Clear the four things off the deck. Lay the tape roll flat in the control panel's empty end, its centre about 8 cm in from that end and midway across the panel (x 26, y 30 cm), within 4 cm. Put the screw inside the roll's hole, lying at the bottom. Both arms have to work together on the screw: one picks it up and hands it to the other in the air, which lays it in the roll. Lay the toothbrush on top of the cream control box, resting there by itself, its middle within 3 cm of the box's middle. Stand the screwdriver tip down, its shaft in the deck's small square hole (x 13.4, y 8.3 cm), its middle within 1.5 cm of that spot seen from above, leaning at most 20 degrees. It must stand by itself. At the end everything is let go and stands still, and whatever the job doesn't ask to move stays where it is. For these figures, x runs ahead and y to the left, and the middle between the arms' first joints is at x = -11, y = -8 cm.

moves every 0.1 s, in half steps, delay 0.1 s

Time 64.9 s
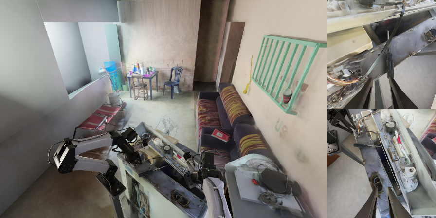C530 R524669374465570562588503547022 L462697417555584501531481407037

L509532474503482498500
L507524483506490498500
L507508503509492499500
L506500515512490499500
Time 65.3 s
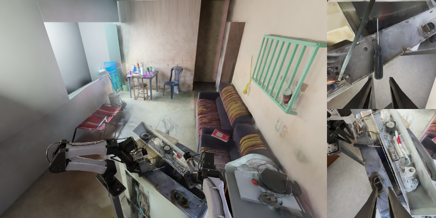C530 R524669374465570562588503547022 L463703407556583498532477408037

L506496523512492499500
L505496521512492499500
L507496520512494499500
L507498520510494500500
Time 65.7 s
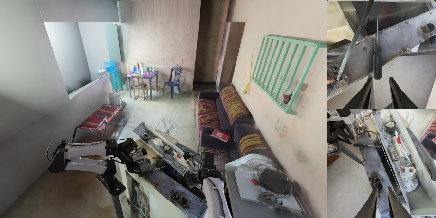C530 R524669374465570562588503547022 L463703407556583500533477409037

L504498516510496500500
L504498512507498500500
L502500506
hold
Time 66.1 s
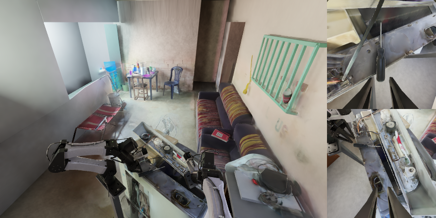C530 R524669374465570562588503547022 L463702409557582505535481408037

hold
hold
hold
L511514502500498497500
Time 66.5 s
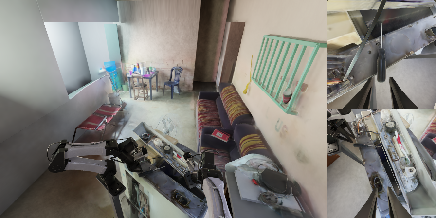C530 R524669374465570562588503547022 L464702410557582505536481408037

L524524505501496494500
L525538504
L524540502
L516536501500498497500
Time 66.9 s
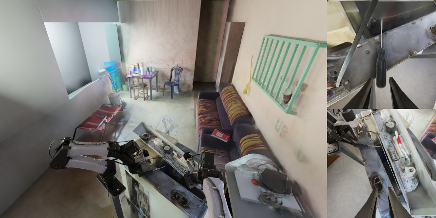C530 R524669374465570562588503547022 L465708409556583505536481408037

L509532499498500501500
L507518500
L506506501
hold
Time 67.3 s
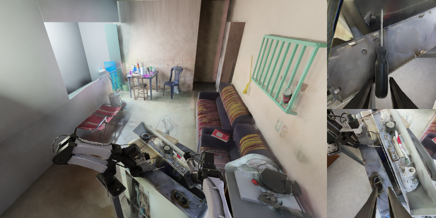C530 R524669374465570562588503547022 L466713409555584504536481408037

hold
L500502500500498500464
L500504500500498500464
L500504500500498500478
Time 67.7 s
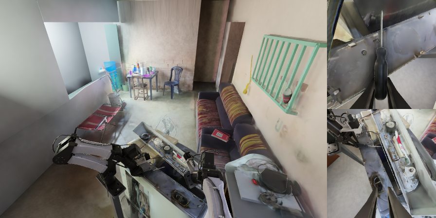C530 R524669374465570562588503547022 L466713409555583504536481408023

L498504501500500500478
L497504500500500500478
L497502500
L497502500
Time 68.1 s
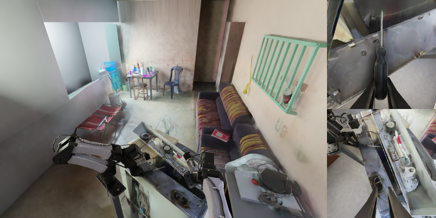C530 R524669374465570562588503547022 L467713409556583505536481409023

L497504500
L497504500
L497502500
L496502498
L496504498
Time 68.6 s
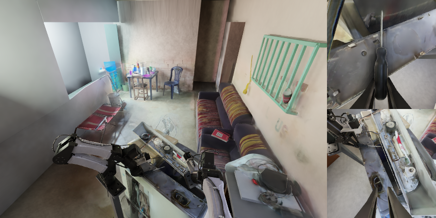C530 R524669374465570562588503547022 L467713409556583505536481409023

L472492498501504512490
L448478496504508522490
L447458501515520531490
L455436510527530535490
L477428516533534528490
L487434517533534525490
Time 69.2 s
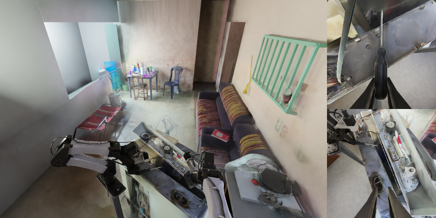C530 R524669374465570562588503547022 L461708410548588507531491405023

L481452514532536531490
L477456516535538534490
L480442520542546538490
L484430522549556544490
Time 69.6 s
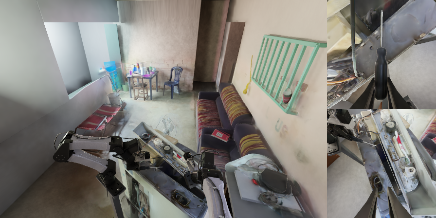C530 R524669374465570562588503547022 L460702411537592513514508401023

L492426523548556542490
L495432524542552538490
L491444521537544535490
L490450520533538533490
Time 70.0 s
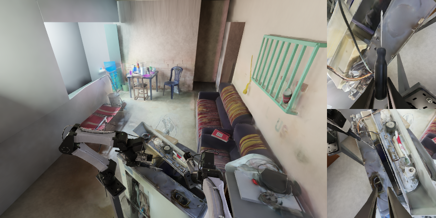C530 R524669374465570562588503547022 L460694413525594523484528405023

L492446520536544536490
L496440525542548541490
L506436525546556546490
L509434526548560549490
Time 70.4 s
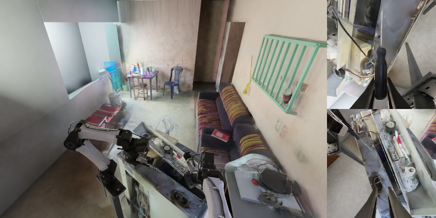C530 R524669374465570562588503547022 L462689415517593534460537417023

L512438523546556546490
L512444521540550542490
L510450520538544539490
L508452521537540538490
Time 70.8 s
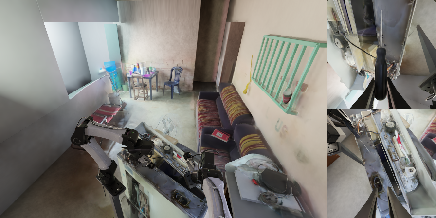C530 R524669374465570562588503547022 L466683416511588546433541438023

L514446519542548544490
L524440520549556551490
L535440514551558554490
L537444510551556554490
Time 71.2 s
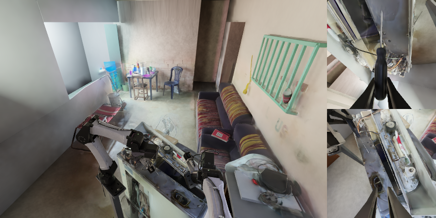C530 R524669374465570562588503547022 L470679417509581558415536462023

L533448508548550549490
L527452507543542543490
L526454509541540540490
L526454509541538540490
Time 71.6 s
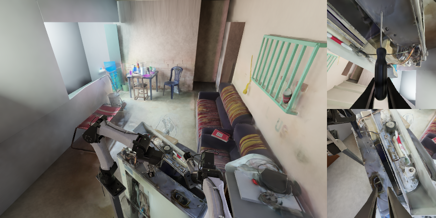C530 R524669374465570562588503547022 L477676417510571570403524489023

L533456508542540541490
L537458508542540541490
L534466510537536535490
L531474512530530525490
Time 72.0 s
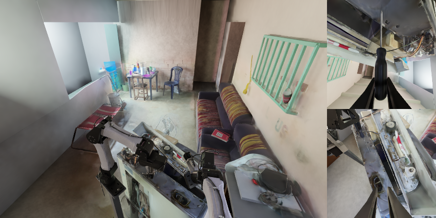C530 R524669374465570562588503547022 L482674417512562577401508509023

L515484521522518516490
L499496530517508513490
L491496526514504512490
L492486523511502509490
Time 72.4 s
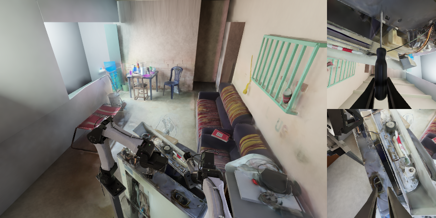C530 R524669374465570562588503547022 L484675418514559580401501517023

L498476514511504505490
L497476512511504505490
L495476514511502505490
L493476515511502505490
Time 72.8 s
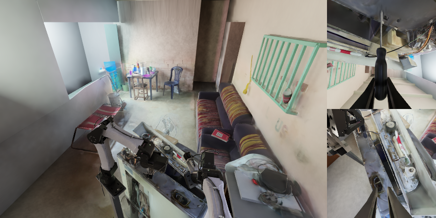C530 R524669374465570562588503547022 L484676419514558580402499518023

L494478512510502503490
L493480507507500503490
L494486505
L494490502
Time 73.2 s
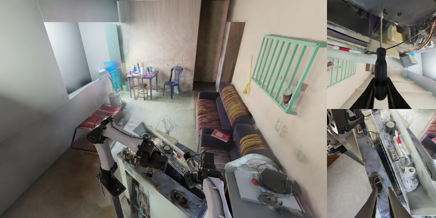C530 R524669374465570562588503547022 L484674421515555582402498519023

L496494501
L500494500
L502496499
L502496499
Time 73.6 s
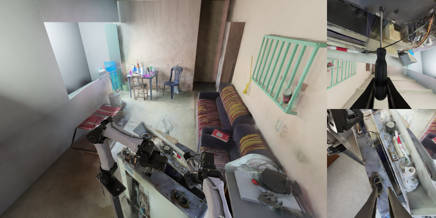C530 R524669374465570562588503547022 L483673421513555583402496519023

L502500499
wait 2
L504504502
L507508507499502498490
L507510510
L507512510
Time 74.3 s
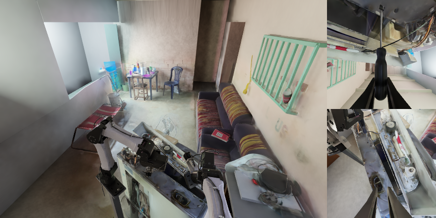C530 R524669374465570562588503547022 L483672422513555583402496518023

L504516509
L500520507
L501520504
L504518502
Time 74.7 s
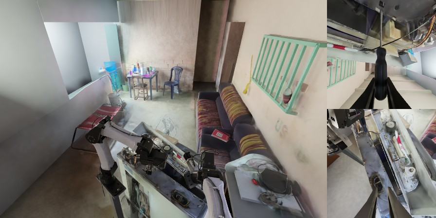C530 R524669374465570562588503547022 L483672423513555582402497518023

L506516501
L504516499
L504516499
L504516499
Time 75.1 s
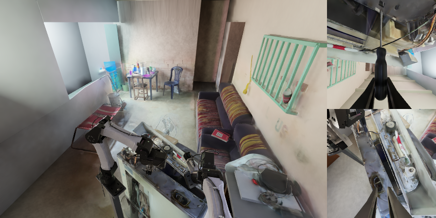C530 R524669374465570562588503547022 L483673424514555582402497518023

L504512499
L504508499
L502504499
hold
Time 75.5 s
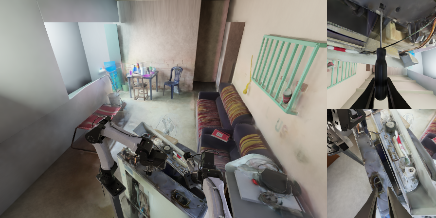C530 R524669374465570562588503547022 L484674423515555582402497519024

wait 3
L497500500
L494500502
L496506501500498500490
L500510500500498497490
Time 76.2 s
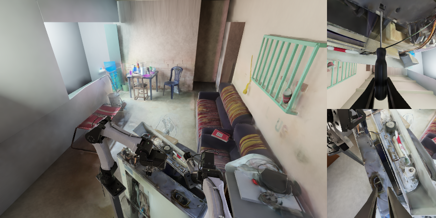C530 R524669374465570562588503547022 L483675424515555582402497519024

L502516499
L503522498
L502522499
L502522499500498500490
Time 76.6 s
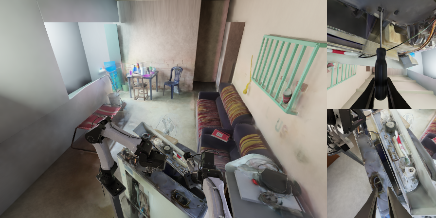C530 R524669374465570562588503547022 L483677424515555582402497519024

L503518498
L503514498
L503514498
L503514498
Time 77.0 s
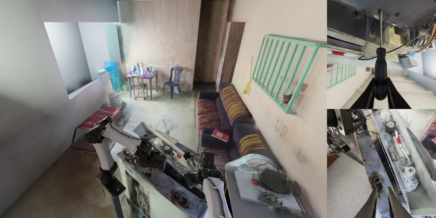C530 R524669374465570562588503547022 L483678424515555582402497519024

L503512498
L503512498
L503512498
L503510498
L502508499
